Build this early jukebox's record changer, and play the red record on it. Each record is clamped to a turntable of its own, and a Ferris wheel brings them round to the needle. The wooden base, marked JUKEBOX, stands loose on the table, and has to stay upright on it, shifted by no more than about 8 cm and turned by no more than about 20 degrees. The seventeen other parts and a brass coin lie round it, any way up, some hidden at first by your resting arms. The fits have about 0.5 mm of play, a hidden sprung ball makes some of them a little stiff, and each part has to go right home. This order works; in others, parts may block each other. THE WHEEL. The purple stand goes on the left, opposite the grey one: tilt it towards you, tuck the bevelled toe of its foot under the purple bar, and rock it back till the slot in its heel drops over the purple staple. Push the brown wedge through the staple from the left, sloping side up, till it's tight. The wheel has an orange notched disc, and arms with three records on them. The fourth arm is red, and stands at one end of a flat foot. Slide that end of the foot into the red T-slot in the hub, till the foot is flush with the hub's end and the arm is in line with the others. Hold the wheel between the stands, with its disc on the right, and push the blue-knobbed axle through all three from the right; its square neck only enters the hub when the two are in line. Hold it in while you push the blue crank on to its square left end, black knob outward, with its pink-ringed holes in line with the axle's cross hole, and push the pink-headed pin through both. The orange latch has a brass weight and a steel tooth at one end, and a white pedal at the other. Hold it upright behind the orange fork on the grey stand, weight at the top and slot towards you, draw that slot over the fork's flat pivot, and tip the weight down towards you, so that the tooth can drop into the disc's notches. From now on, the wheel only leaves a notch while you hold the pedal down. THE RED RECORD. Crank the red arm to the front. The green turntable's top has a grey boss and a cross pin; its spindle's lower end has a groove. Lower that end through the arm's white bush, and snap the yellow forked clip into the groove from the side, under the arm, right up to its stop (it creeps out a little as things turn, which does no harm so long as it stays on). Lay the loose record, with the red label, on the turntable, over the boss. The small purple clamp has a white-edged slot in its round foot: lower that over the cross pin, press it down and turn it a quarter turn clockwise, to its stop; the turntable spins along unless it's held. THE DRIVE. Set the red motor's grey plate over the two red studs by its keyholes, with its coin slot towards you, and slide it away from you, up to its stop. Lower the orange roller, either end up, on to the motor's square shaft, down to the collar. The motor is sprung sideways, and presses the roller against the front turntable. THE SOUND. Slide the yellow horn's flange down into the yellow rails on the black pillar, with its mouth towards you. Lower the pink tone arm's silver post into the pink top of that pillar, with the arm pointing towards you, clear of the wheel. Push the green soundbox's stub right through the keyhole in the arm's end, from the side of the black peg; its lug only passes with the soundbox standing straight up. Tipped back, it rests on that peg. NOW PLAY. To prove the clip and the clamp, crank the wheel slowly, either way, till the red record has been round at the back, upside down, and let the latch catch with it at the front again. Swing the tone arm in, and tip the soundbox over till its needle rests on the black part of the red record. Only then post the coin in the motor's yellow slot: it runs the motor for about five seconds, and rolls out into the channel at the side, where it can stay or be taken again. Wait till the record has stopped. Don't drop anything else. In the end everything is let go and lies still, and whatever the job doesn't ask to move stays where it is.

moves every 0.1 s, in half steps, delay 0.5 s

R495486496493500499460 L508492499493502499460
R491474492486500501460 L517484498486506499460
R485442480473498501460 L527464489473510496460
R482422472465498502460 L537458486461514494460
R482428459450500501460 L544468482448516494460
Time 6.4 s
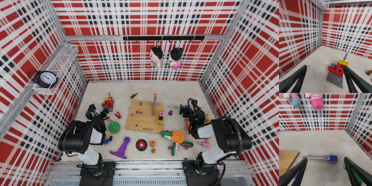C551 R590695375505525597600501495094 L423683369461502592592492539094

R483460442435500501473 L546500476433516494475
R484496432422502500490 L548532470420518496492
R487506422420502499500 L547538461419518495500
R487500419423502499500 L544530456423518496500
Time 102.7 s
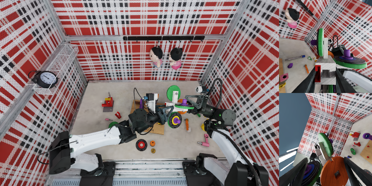C551 R555629339409482537496593536092 L538633334582498558543436437040

R499510504493498499500 L512468473506518487490
R499512504493498499500 L512468473506518487490
R499512504493498499500 L512466473506518487490
R499510504492498501500 L513468472506518489490
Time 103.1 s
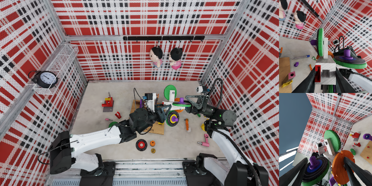C551 R555629339409481538496593537092 L537635336579501562548436440040

R501510506492498501500 L512466473506516489490
R501510506492498501500 L512468473506516489490
R502512504492498501500 L512466473506516489490
R502512504493498499500 L512466473506516489490
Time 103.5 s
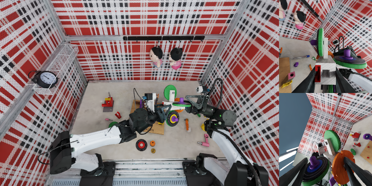C551 R555629339409481538496593537092 L537635336579501561548436440040

R502512504493498499500 L512466473506516489490
R501512506493498499500 L512468473506516489490
R501512506493498499500 L512468476506516489490
R501512506493500499500 L511468478505514488490
R501512506493500499500 L512468476505514488490
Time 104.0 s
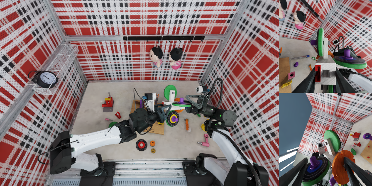C551 R555629339409481538496593536092 L537635336579501561547436439040

R501512506493500499500 L511468478505514488490
R501512506493500499500 L511468478505514488490
R502510504494500501500 L509470479505512488490
R502510504 L508470481503512490490
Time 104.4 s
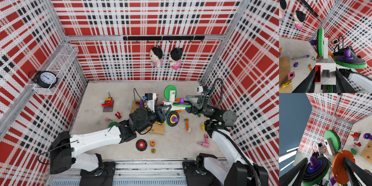C551 R555629339409482537496593536092 L537635336579501561547436439040

R502508504 L507470482503510490490
R503510505 L507472482503510490490
R503510505494500501500 L507470482503510490490
R503510505494500501500 L507472482503510490490
R502510507493500502500 L507472482503510490490
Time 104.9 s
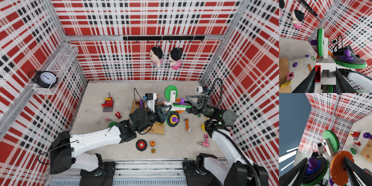C551 R555629339409482537496593535092 L537635335580500560546436438040

R502510507493500502500 L506472484503508490490
R502508507 L503476487502506491490
R503508505 L502478491502504491490
R503506505 L501480493502502494490
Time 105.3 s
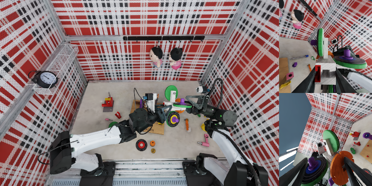C551 R556629338409483537496593536092 L538635335581500559546436438040

R503504505 L497482497502500494490
R502500504 L495486503
R503500503 L492488506
R503500503 L494490508500494497490
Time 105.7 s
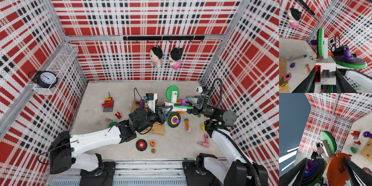C551 R556630339408483536496594533092 L539633333583498556542436435040

R503500503 L494490508500494497490
R503500503 L494492508
R503500503 L494492508
R503500503 L494492508
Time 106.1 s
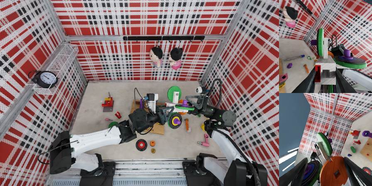C551 R556631339408483536496595532092 L539632332584497553539436434040

R503500503 L494492508
L494494508
L495494506
L496494505
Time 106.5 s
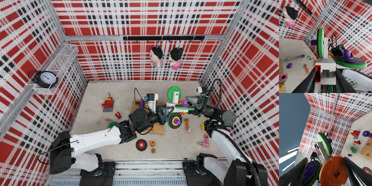C551 R556631339408483536496594533092 L540632332584497554539436434040

L497494503
L496494502
L497494500
L497498500
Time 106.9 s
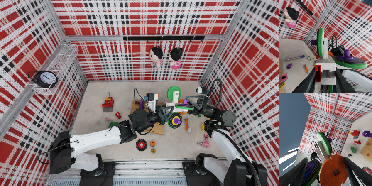C551 R556631339408483536495594533092 L539632332584496555540435435040

hold
R502500501
hold
hold
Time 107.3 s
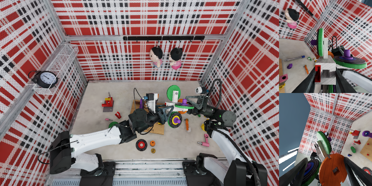C551 R556631339408483536495594532092 L539632333583496555540435435040

hold
R503500500
hold
hold
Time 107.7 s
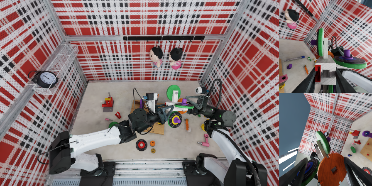C551 R556631339408483536495594532092 L539631332583495555540435435040

hold
hold
R503502500
hold
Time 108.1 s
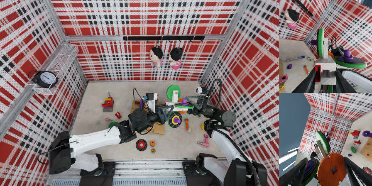C551 R556631339408483536495594532092 L539631332583495555540435435040

hold
hold
hold
hold
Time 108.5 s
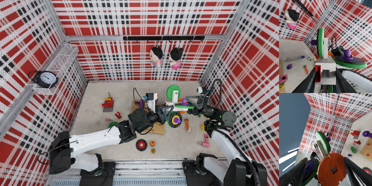C551 R556631339409483537495594533092 L539631332583495555540435435040

hold
R501502498
hold
hold
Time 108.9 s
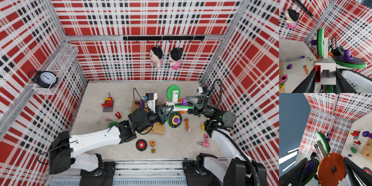C551 R556631339409483537495594533092 L539631332583495555540435435040

hold
hold
hold
R502502501
hold
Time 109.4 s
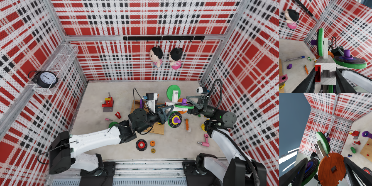C551 R557631339409482537495594533092 L539631332583495555540435435040

hold
R501500498499502502500
hold
hold
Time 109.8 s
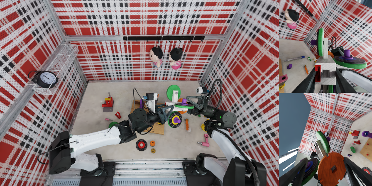C551 R557631339408483536495594533092 L539631332583495555540435435040

R501496498
R503496500
hold
hold
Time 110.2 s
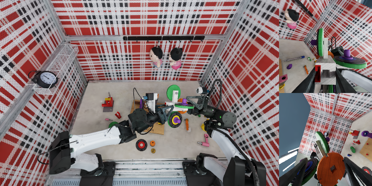C551 R557632339408483537495595532092 L539631332583495555540435435040

hold
hold
R502500501
hold
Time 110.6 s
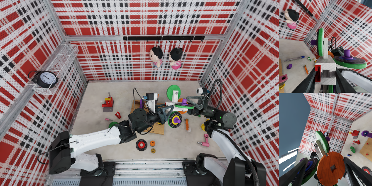C551 R557632338409483537495595532092 L539631332583495555540435435040

hold
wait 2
R502500501
hold
hold
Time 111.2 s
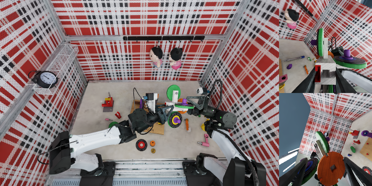C551 R557632339409483537495595531092 L539631332583495555540435435040

hold
hold
hold
hold
R501500498
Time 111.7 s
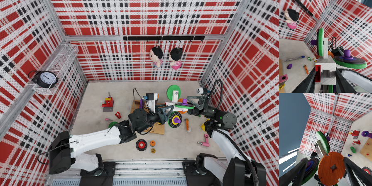C551 R557631338409482537495594532092 L539631332583496555540435435040

R503500500
hold
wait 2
R500502497
hold
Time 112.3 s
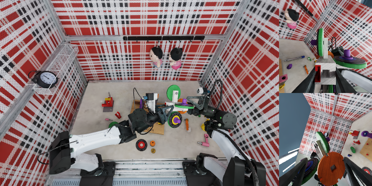C551 R557631339409482538495595532092 L539631332583496555540435435040

hold
hold
hold
R501502498498498499500
